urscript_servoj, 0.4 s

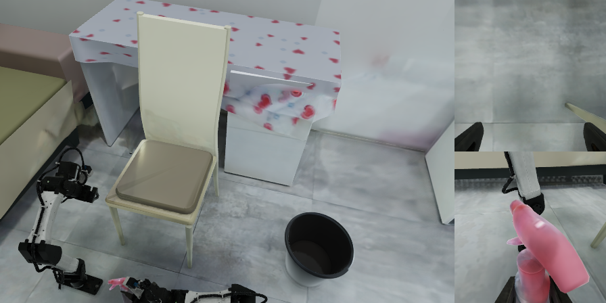R joints 101 36 12 11 16 3, -10 8 179, 9 97 -22, 100 -9 1, 30. L joints 13 77 98 -84 6 10, 275 327 304, 46 0 -89, 3 -100 1, 94. Camera -325 -431 1453, 67 15 -73, 27 -96 5
servoj([1.7636, 0.6324, 0.2134, 0.1882, 0.2724, 0.0554]) # right
rq_move(173) # right
servoj([0.2351, 1.3479, 1.7030, -1.4609, 0.1049, 0.1827]) # left
rq_move(0) # left

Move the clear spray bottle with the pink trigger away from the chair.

servoj([1.7816, 0.6169, 0.1849, 0.2026, 0.2565, 0.0494]) # right
rq_move(185) # right
